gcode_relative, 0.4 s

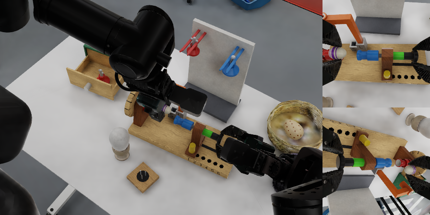R 537 -147 97, 31 75 -59, 81 12 58, 30. L 498 14 150, 37 6 -93, -92 -14 -37, 24. Camera 18 -325 967, 47 34 -81, 59 -81 0

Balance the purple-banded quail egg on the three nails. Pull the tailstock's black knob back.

T1 G91 G1 X-2.1 Y12.8 Z1.0 A0.3 B0.0 C0.0 S20.9
T2 G91 G1 X-1.5 Y-0.8 Z-1.3 A-0.2 B0.2 C0.0 S18.2
